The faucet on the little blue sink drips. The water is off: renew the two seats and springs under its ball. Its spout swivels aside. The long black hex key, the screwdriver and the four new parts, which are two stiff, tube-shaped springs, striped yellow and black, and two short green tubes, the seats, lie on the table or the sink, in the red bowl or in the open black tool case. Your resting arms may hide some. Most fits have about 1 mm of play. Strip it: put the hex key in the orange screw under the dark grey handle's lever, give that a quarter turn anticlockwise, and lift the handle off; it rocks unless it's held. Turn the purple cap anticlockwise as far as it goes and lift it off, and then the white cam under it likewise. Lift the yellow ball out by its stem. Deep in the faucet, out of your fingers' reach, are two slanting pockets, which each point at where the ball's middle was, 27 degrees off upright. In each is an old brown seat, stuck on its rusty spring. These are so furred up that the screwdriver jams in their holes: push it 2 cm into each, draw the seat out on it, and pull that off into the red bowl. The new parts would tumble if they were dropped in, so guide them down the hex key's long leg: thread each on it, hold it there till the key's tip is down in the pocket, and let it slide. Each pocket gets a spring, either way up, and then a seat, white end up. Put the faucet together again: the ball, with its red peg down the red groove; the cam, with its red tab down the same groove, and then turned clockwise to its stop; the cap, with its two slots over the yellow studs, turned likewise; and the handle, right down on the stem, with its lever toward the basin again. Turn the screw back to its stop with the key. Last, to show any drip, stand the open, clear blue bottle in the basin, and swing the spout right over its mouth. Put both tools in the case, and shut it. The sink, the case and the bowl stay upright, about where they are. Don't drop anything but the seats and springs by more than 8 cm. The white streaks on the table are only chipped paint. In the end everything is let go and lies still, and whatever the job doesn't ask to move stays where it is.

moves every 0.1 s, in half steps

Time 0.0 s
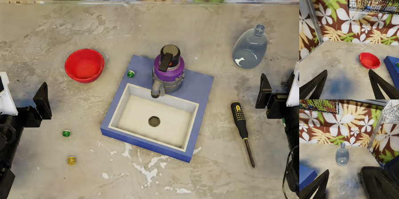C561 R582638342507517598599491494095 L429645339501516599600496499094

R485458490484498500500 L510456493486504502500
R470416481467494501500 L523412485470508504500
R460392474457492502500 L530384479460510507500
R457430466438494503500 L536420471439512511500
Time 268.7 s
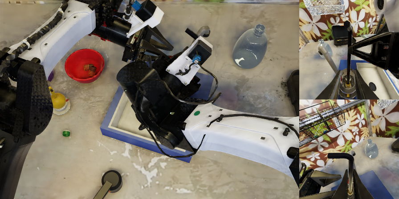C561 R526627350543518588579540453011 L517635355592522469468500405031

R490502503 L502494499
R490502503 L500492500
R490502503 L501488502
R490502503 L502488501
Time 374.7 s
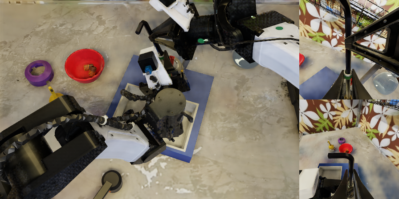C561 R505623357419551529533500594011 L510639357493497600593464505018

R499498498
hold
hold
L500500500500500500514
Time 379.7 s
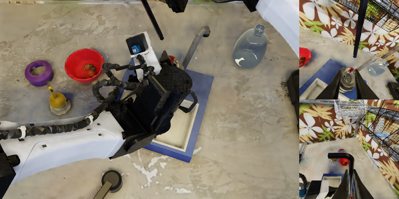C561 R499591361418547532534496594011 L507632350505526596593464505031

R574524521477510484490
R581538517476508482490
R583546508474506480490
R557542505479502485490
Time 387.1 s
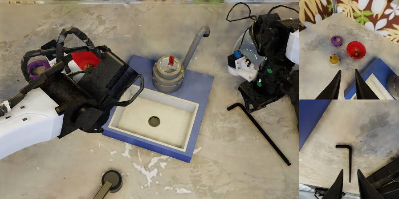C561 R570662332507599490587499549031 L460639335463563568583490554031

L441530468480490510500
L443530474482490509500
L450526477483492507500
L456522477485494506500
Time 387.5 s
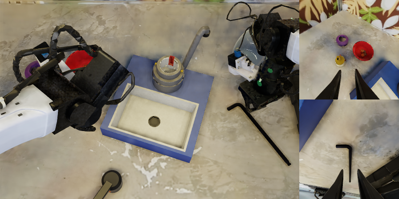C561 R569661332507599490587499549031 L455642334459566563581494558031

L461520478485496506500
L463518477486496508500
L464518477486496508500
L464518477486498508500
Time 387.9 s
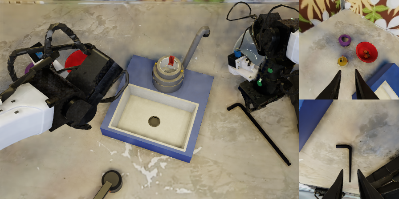C561 R569661332507599490587499549031 L452643334457567561579495561031

L469518478488498508500
L473516478488500508500
L478512479490500507500
L480510479490500507500
L480510479490500507500
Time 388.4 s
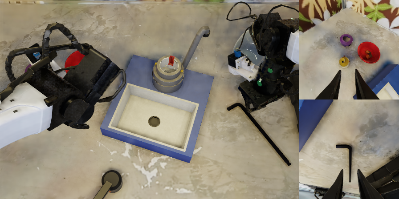C561 R569661332507599490587499549031 L451644334457568559579496562031

L480510479490502507500
L483508482491502507500
L489504489495502504500
L496502495
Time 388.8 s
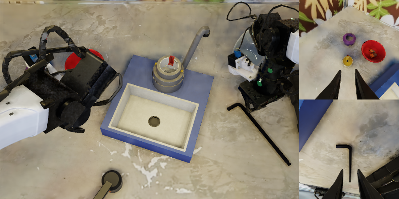C561 R569661332507599490587499549031 L448644331455569557579500561031

hold
hold
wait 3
L491508511496498495500
L481518522491498490500
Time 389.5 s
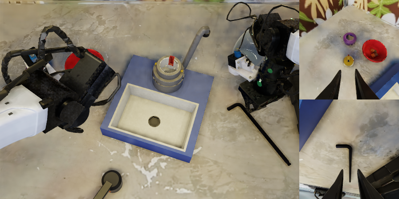C561 R569662332507599490587499549031 L447645331455570556579502561031

L476526527490498486500
L483530530490500486500
L499528525492504488500
L503530524493504491500
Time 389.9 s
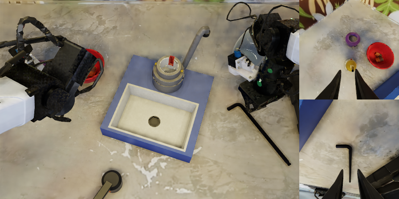C561 R569662332507599490587499549031 L442648334458575551577500563031

L504530522496504493500
L503528520
L503526520
L503526520
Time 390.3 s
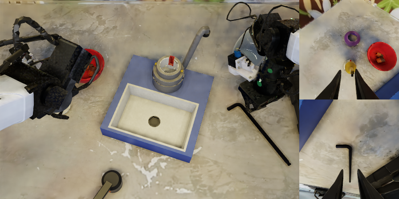C561 R569662332507599490587499549031 L441650336460577550578499563031

L501526520
L501524518
L502520516
L504514513
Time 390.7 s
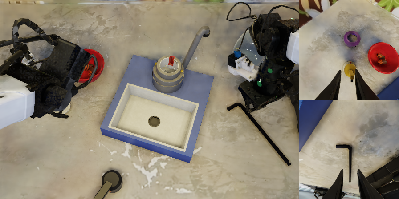C561 R569662332507599490587499549031 L441652337461577550578499563031

L505512511
L505512509
L505512509
L505512509
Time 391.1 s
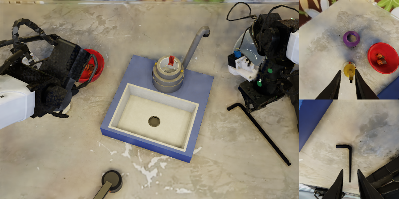C561 R569662332507599490587499549031 L441653338461577551578499562031

L504512507
L503506503
hold
hold
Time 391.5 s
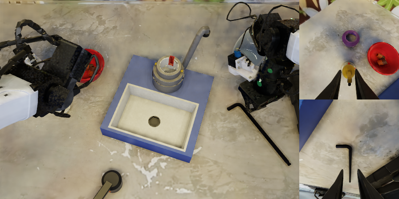C561 R569662332507599490587499549031 L441654339461577551578499562031

hold
hold
L500500500498500501469
L500500500498500501469
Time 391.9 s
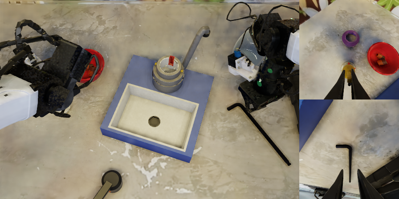C561 R569662332507599490587499549031 L441654339461577551578499562011

L500500500498500501486
L500500500498500501493
L500498500498500501493
L500498500498500501493
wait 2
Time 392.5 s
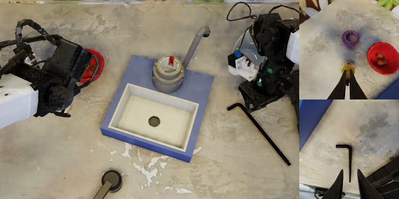C561 R569662332507599490587499549031 L441654339461577550578499562008

hold
hold
hold
L509454502502504499493
L519410501502506501493
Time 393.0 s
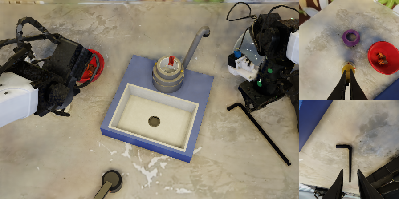C561 R569662332507599490587499549031 L441652338461578549578501562008

L546404508506516500493
L566412513511526501493
L576438506507532502493
L579452507507534502493
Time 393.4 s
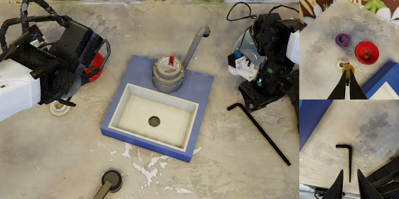C561 R569662332507599490587499549031 L451642341467577554585500553008

L583452514509534502493
L584458518509534502493
L588460519509536502493
L591462520509536502493
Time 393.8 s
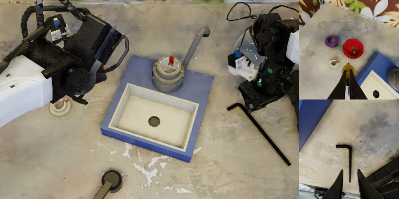C561 R569662332507599490587499549031 L462637343476576560593500537008

L589462521511536501493
L593458522510536499493
L596456523512538499493
L596454525512536497493
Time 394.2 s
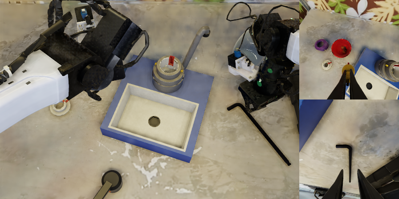C561 R569662332507599490587499549031 L475633345485575564598502521008

L600454524513538496493
L602454524513538496493
L600454522513536496493
L602452524513538494493
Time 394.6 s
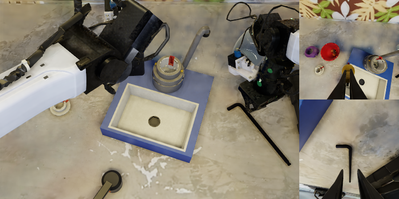C561 R569662332507599490587499549031 L487629348496575566600502503008

L604450523515538494493
L601450522515538494493
L605450521515538494493
L605448521515538494493
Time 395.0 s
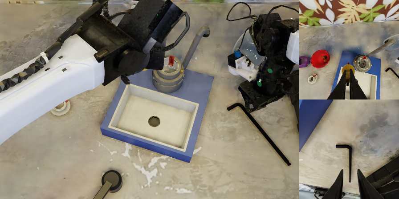C561 R569662332507599490587499549031 L500626352508573568599503486008

L598450518513536494493
L576458512511528495493
L560480506509524495493
L549496503509520495493
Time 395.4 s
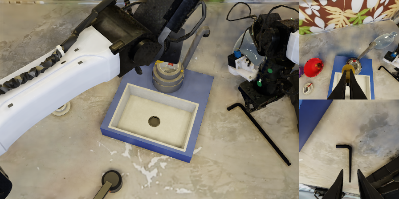C561 R569662332507599490587499549031 L509623354516572567596503474008

L549504503509516493493
L545500504510514491493
L538504504510510491493
L532504504510508491493
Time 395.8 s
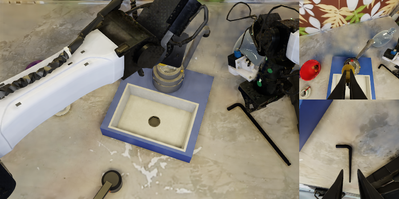C561 R569662332507599490587499549031 L511626354519573566595504469008

L530502504510506491493
L528500505510504491493
L528500505509504489493
L528502505510504491493
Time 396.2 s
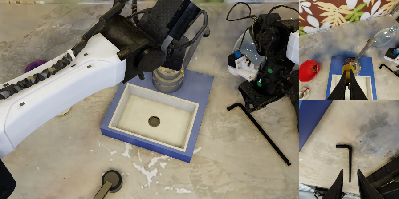C561 R569662332507599490587499549031 L512629354519573566595504468008

L528498503510504491493
L528492505509504489493
L526486505509504489493
L526486503510504491493
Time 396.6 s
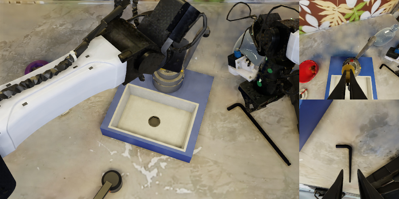C561 R569662332507599490587499549031 L512630354519573566595504468008

L526486503510502491493
L524486504510502491493
L521486502508502492493
L514486505509502493493
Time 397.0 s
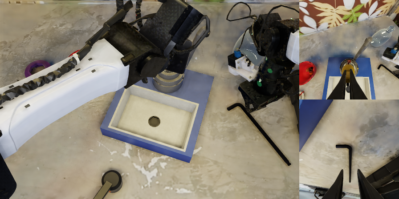C561 R569662332507599490587499549031 L514630354522571567594502467008

L508488506507500494493
L503490503
L501488502
L498490501
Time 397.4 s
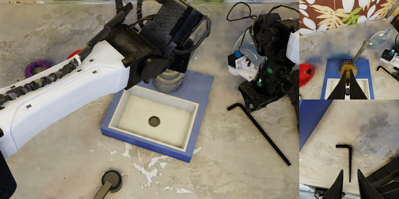C561 R569662332507599490587499549031 L515629355523569569594501467008

L498492499
L496492499
L496492499
L496492499
L498494499
L498492499
L498494499
L498494499
L498494499
L498496499
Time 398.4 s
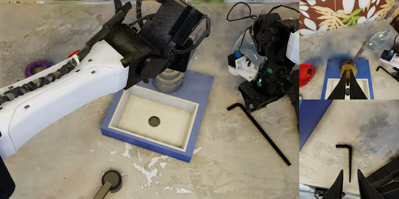C561 R569662332507599490587499549031 L515628355523568569594501467008

hold
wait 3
L491510507499498502493
L485518513
L486524510498496501493
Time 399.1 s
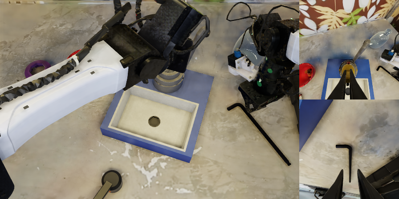C561 R569662332507599490587499549031 L515630354523569569594502467008

L492528508
L495528512499498498493
L498528515
L497532513498498499493
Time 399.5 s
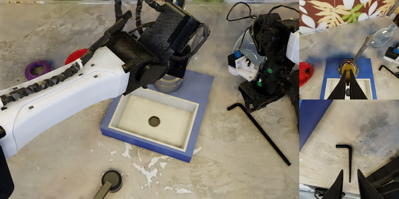C561 R569662332507599490587499549031 L515633354523569568594502467008

L495530512
L496532509
L498538507
L500538506498500501493
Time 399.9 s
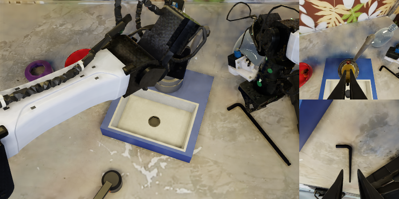C561 R569662332507599490587499549031 L515635355523569569594502467008

L499540504
L501540504
L502536501
L502530501
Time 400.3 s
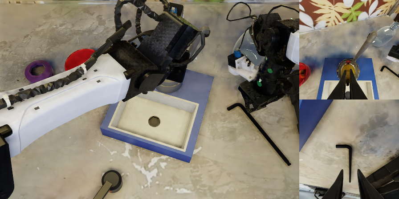C561 R569662332507599490587499549031 L515637354523568569594501467008

L501526504
L499524504
L499524504
L499524504
L499524504
L499524504
L502524501
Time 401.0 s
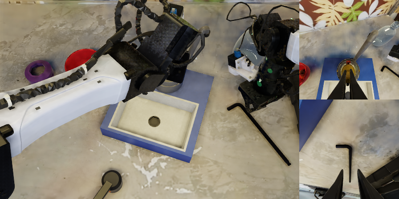C561 R569662332507599490587499549031 L515638354523569569594501467008

L502522501
L501514502
L500506500
L500504500
L500504500
L500504500
L500504500
L500504500
L500504500
L500504500
L500504500
L500504500
hold
L500504500
L500504500
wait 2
L500504500499500498527
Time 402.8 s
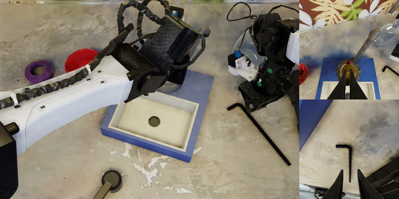C561 R569662332507599490587499549031 L515640355523569568594502467010

L500504500499500498527
L498502501500500500521
L498492499
L498486499
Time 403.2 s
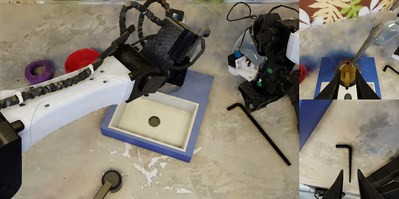C561 R569662332507599490587499549031 L515642355523570567594502466033

L498486499
L498486499
L498484501
L491456474
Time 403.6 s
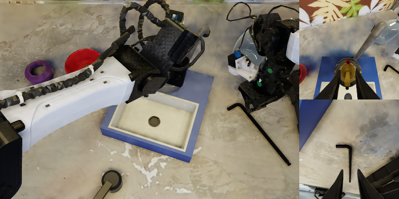C561 R569662332507599490587499549031 L515643354523571567594502466033

L482430449
L473422441
L472428443502502499500
L453474457497506503500
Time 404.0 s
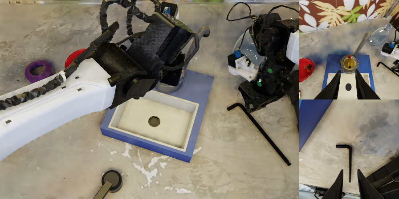C561 R569662332507599490587499549031 L511631348525567570594499467033

L429518468492510508500
L416540474491514511500
L437524489493514506500
L446508492499518502500
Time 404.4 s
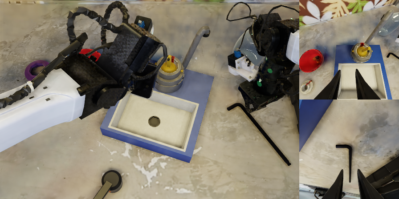C561 R569662332507599490587499549031 L497637344523573564594502465033

L452504491500522500500
L437514484498524501500
L456506489500520500500
L458506489500522500500
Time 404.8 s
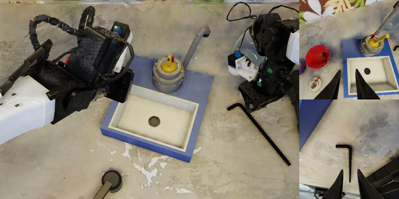C561 R569662332507599490587499549031 L486640342525575562591502460033

L457508487500526500500
L437518482499526502500
L453510488501522502500
L459508486500524500500
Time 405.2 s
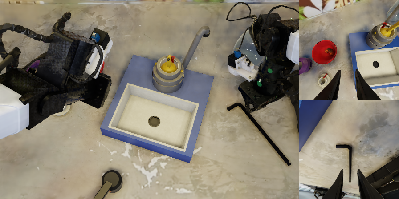C561 R569662332507599490587499549031 L475644341528576558589503454033

L457510487500526500500
L439518482498526501500
L456512485498524501500
L462512483500526500500
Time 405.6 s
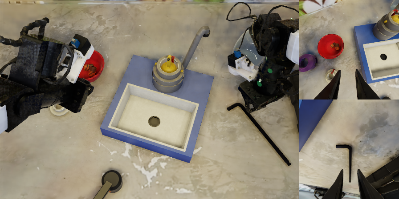C561 R569662332507599490587499549031 L465647339530578555586503449033

L458514483498528501500
L438524478497528503500
L455514481498524501500
L460518476496528501500
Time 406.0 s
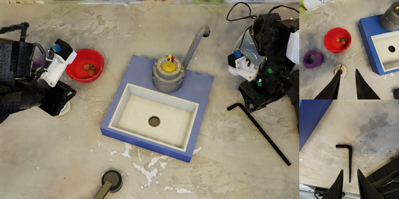C561 R569662332507599490587499549031 L454650339533578553583503444033

L457520472494530502500
L448524471492528502500
L455524471492526502500
L475528472492526500500
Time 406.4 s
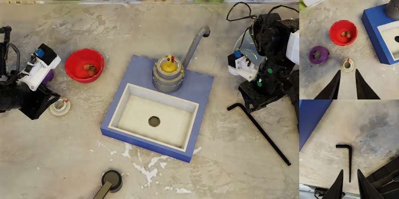C561 R569662332507599490587499549031 L444652337534580550579505439033

L487532477491524498500
L492534479491522496500
L495534481491518496500
L497528482491516496500
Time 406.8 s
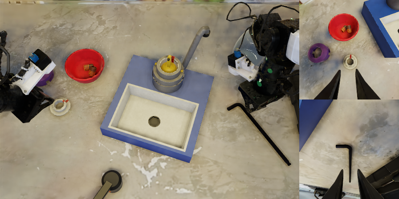C561 R569662332507599490587499549031 L440655337536580547575505434033

L500524484493514496500
L500524485493514496500
L498524486493512496500
L500524485491512496500
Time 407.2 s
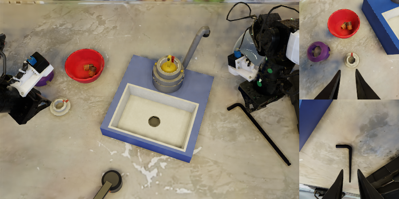C561 R569662332507599490587499549031 L438657336537581546574505432033

L505520486493510496500
L508514485492510494500
L511510487494510493500
L511510487492508494500
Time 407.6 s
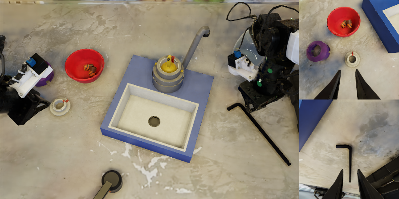C561 R569662332507599490587499549031 L437658336537581545572505431033

L511512487492508494500
L511512487492506494500
L509508489495506495500
L506502492497504497500
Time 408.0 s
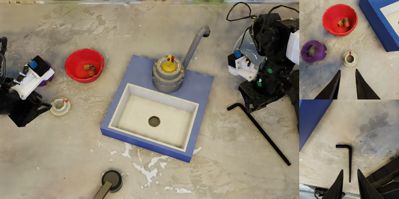C561 R569662332507599490587499549031 L439659335540582542571502429033

L503500495
hold
hold
hold
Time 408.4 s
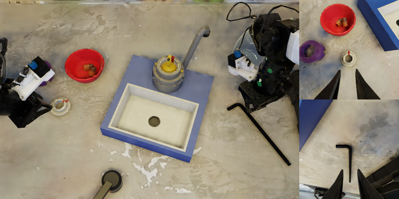C561 R569662332507599490587499549031 L439659335541582541570501429033

hold
L510516507500500500520
L518530514500500500521
L521534515500500500512
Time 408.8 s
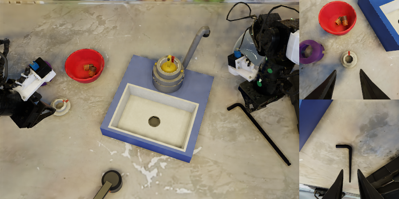C561 R569662332507599490587499549031 L440662335541582540570500428053

L521532517
L518524520
L516520520507496502500
L511516518505496503500
